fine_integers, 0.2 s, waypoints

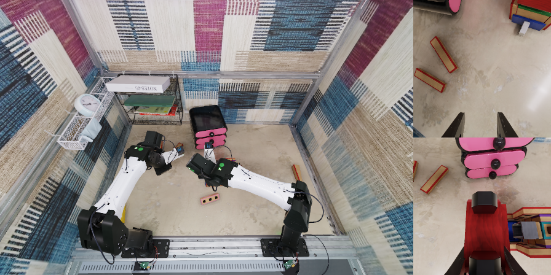R 299 29 203, 68 4 -73, 8 -100 1, 35. L 316 223 182, 36 -21 -91, -86 -46 -23, 34. Camera -105 47 911, 63 -1 -78, -1 -100 1
29910,2914,20272,-29035,-1193,-11482,3538,31607,22271,18191,-25864,16322,-6679,3375

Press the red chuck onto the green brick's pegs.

30166,2507,19793,-28957,-1352,-11300,0,31606,22271,18196,-25867,16325,-6671,3472
